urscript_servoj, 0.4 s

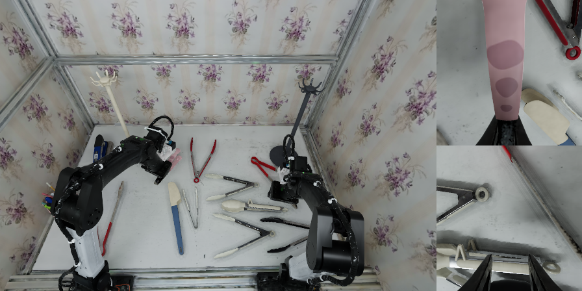R joints -9 85 49 -37 -15 2, 300 -304 68, 32 21 -92, -9 -96 -25, 39. L joints -22 111 88 -52 2 6, 392 142 94, 23 -12 -97, -46 -89 0, 15. Camera -136 -58 891, 65 -2 -76, -2 -100 2
servoj([-0.1489, 1.4827, 0.8498, -0.6488, -0.2551, 0.0361]) # right
rq_move(149) # right
servoj([-0.3754, 1.9412, 1.5289, -0.9013, 0.0276, 0.0997]) # left
rq_move(215) # left

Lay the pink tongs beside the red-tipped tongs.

servoj([-0.3151, 1.4321, 0.7879, -0.5620, -0.4129, -0.3789]) # right
rq_move(146) # right
servoj([-0.4065, 2.1210, 1.7888, -0.9035, -0.0764, -0.1794]) # left
rq_move(255) # left
